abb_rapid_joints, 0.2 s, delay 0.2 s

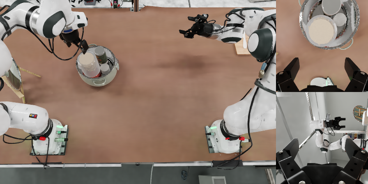R joints -2 25 -1 -121 97 69 -47, 521 -258 342, -8 94 34, -15 33 -93, 88. L joints -9 -27 -21 -134 -7 108 1, 357 310 341, 1 4 -100, -44 -90 -4, 88. Camera -223 -5 1148, 39 0 -92, 0 -100 0
T_ROB_R: MoveAbsJ [-1.8,25.3,-1.0,-120.9,96.8,69.3,-46.9], vmax, fine, tool0;
T_ROB_R: g_MoveTo 87.8;
T_ROB_L: MoveAbsJ [-9.0,-27.0,-21.2,-134.1,-7.4,108.5,0.9], vmax, fine, tool0;
T_ROB_L: g_MoveTo 87.5;

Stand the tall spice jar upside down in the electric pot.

T_ROB_R: g_MoveTo 88.0;
T_ROB_L: MoveAbsJ [-10.0,-31.8,-19.6,-136.5,-10.2,106.0,3.5], vmax, fine, tool0;
T_ROB_L: g_MoveTo 88.0;
